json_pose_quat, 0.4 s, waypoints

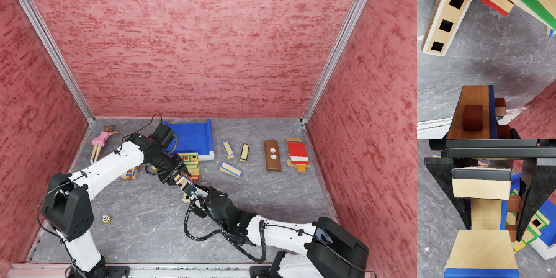R 249 -11 152, 73 59 -35, 69 -62 39, 31. L 294 23 153, -6 -57 -82, 57 -69 44, 42. Camera -126 -62 893, 64 0 -77, 0 -100 0
{"right": {"position": [0.249, -0.011, 0.152], "rotation": [0.074, -0.699, -0.432, -0.565], "gripper": 0.031}, "left": {"position": [0.294, 0.023, 0.153], "rotation": [0.277, 0.913, 0.277, -0.118], "gripper": 0.042}}

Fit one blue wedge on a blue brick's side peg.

{"right": {"position": [0.254, -0.005, 0.163], "rotation": [0.079, -0.692, -0.426, -0.577], "gripper": 0.000}, "left": {"rotation": [0.277, 0.913, 0.277, -0.117], "gripper": 0.000}}
